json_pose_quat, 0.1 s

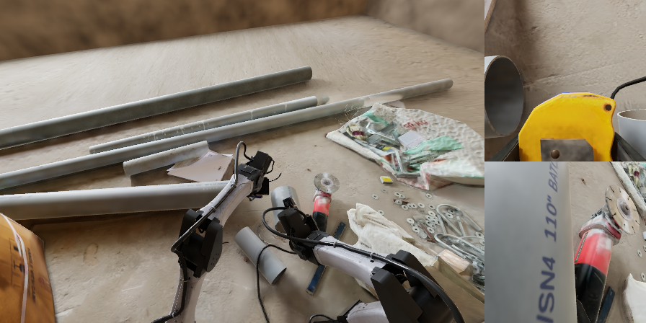R 340 -188 107, 74 -36 -57, 2 -84 55, 11. L 474 -14 139, 48 -7 -87, -11 -99 2, 70. Camera -65 41 861, 70 -1 -72, -6 -100 -4
{"right": {"position": [0.340, -0.188, 0.107], "rotation": [0.258, 0.877, 0.123, 0.387], "gripper": 0.011}, "left": {"position": [0.474, -0.014, 0.139], "rotation": [0.024, 0.967, -0.053, 0.249], "gripper": 0.070}}

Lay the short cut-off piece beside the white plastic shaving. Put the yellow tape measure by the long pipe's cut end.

{"right": {"position": [0.346, -0.194, 0.103], "rotation": [0.294, 0.870, 0.084, 0.386], "gripper": 0.000}, "left": {"position": [0.477, -0.010, 0.082], "rotation": [0.004, 0.972, -0.049, 0.229], "gripper": 0.029}}
